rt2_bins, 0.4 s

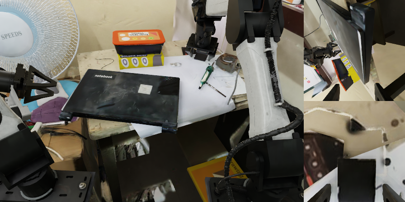R 569 -188 14, 38 -15 -91, -35 -94 0, 69. L 264 302 58, 31 -85 -42, 17 48 -86, 47. Camera -196 0 439, 74 1 -67, 3 -100 3

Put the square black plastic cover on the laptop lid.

0 128 128 128 128 128 128 93 128 128 128 128 128 128 127
